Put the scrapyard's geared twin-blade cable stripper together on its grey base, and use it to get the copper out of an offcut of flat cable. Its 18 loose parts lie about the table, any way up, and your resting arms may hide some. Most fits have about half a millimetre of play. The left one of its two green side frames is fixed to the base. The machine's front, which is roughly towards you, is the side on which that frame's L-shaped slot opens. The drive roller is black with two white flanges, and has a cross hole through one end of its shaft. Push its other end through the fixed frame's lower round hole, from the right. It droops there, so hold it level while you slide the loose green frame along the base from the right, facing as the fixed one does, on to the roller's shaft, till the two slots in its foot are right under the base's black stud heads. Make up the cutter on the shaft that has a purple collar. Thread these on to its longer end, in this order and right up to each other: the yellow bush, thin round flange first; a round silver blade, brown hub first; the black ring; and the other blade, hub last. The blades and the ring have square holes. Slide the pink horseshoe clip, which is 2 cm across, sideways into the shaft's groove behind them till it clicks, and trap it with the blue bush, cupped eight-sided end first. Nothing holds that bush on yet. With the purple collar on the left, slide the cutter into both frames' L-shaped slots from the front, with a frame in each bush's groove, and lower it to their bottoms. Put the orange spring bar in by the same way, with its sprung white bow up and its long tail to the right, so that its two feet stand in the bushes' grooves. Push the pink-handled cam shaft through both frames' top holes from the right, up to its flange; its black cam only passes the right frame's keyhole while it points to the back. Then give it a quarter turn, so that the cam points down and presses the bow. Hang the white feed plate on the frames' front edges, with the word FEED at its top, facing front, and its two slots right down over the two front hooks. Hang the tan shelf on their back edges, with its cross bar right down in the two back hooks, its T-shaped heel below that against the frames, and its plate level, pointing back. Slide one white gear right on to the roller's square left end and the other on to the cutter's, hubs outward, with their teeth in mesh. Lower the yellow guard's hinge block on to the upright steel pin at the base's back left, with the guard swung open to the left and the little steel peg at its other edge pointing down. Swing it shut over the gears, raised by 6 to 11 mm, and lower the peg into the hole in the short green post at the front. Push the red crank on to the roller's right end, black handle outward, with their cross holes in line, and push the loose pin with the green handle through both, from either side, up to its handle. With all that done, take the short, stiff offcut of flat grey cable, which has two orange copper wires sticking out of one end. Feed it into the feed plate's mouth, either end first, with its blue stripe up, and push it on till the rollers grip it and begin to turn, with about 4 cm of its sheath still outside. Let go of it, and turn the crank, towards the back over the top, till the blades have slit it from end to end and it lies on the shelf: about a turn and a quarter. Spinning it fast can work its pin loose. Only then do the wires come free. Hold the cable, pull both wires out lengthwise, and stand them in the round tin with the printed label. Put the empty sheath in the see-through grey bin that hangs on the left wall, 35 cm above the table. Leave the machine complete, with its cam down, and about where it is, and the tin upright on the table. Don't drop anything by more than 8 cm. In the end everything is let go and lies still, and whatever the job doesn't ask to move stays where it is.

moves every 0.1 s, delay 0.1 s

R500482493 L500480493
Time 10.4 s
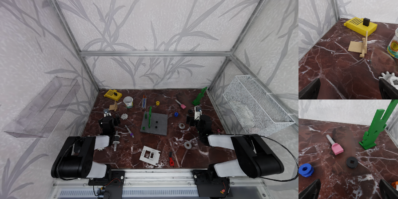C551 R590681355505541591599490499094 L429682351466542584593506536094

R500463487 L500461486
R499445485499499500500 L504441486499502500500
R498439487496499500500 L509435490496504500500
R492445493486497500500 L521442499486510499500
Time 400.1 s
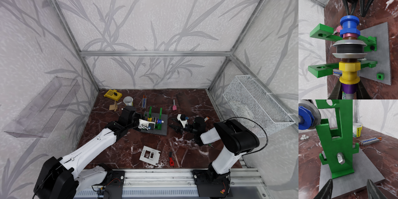C551 R545677338412515545546505588055 L501659332559561552489570430022

R509488506502506503500
R508492503502504501500
R507494501502503501500
R507494501502503501500
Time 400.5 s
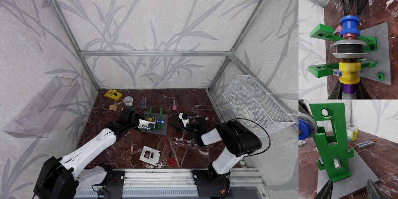C551 R545675339413513548549506587055 L501659332559561552489570430022

R506494501502503501500
R506495501502503500500
R506496501502503500500
R506496500502503500500
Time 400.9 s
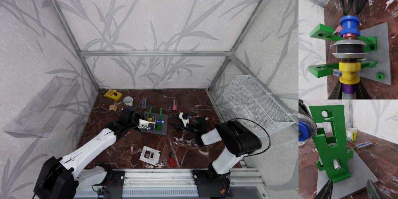C551 R545675339413513548549506587055 L501659332559561552489570430022

R506496500502502500500
R506496500
R506496500
R506496500
R506496500
R506496500
R506496500
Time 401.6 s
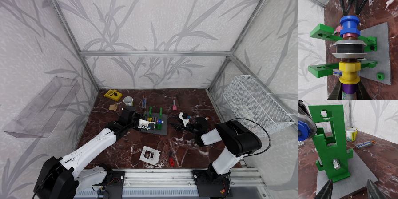C551 R546675339414513549550506586055 L501659332559561552489570430022

R504496499
R502495499
R501495499
R500496500
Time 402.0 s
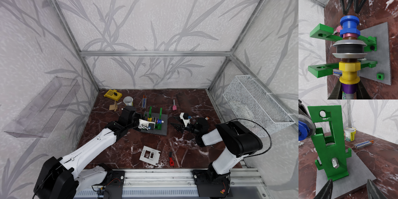C551 R547674339414512550551506586055 L501659332559561552489570430022

R500497500
R500497500
R500497500
R500497500
R500497500
R500498500
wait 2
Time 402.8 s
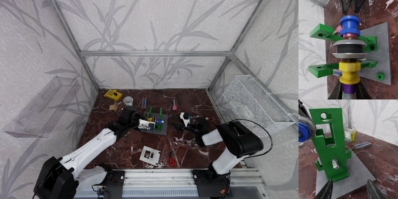C551 R547674339414512550551505586055 L501659332559561552489570430022

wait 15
L501500503
L501500506
L501500508
L502497510
L503493512502500499490
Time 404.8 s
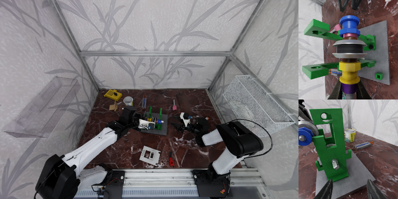C551 R547674339414512550551505586055 L500662332558563550489568428022

L504490514503499498490
L503489515504499498490
L503487518505498498490
L502486518505498498490
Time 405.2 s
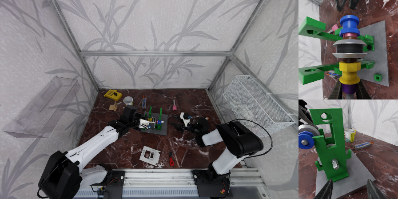C551 R547674339414512550551505586055 L501663333560565547488566426022

L502486517506497499490
L502486518507497499490
L502486518508497499490
L502486518508497499490
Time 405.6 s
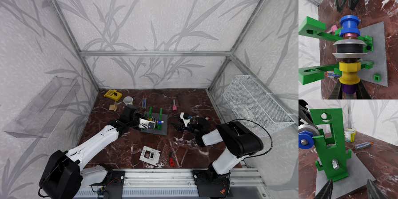C551 R547674339414512550551505586055 L501663333560565547487565425022

L502486518508497499490
L502485518508497499490
L502485518508497499490
L502485518508497499490
L502486518508497499490
L502485518508497499490
L502485518508497499490
L502485518508497498490
L500500500500500500490
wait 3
L499498497
L499497493500499500490
L498496489
L497494486499498500490
L496492484
L496492484
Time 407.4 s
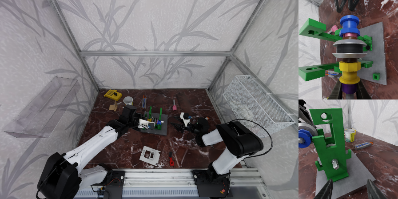C551 R547674339414512550551505586055 L501662331560565547488566426022

L496493483
L495493484
L496496490
L497498498
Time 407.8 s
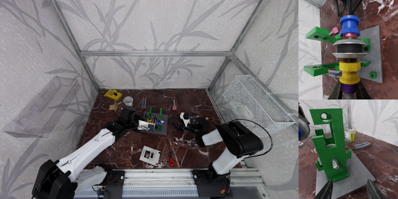C551 R547674339414512550551505586055 L500659327560565547488566425022

L498500504
L500498507
L501497509
L502494511
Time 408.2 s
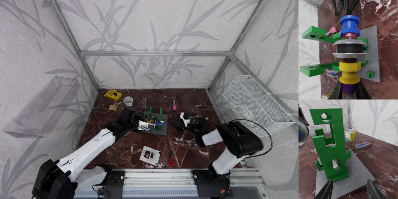C551 R547674339414512550551505586055 L500661328559567546487564424022

L501492510
L502492510
L502492510
L502492509
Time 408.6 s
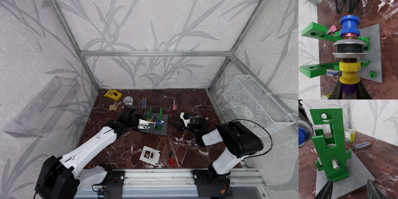C551 R547674339414512550551505586055 L500661330558567546488563423022

L502491507
L502491505
L503491504502501499490
L503491503
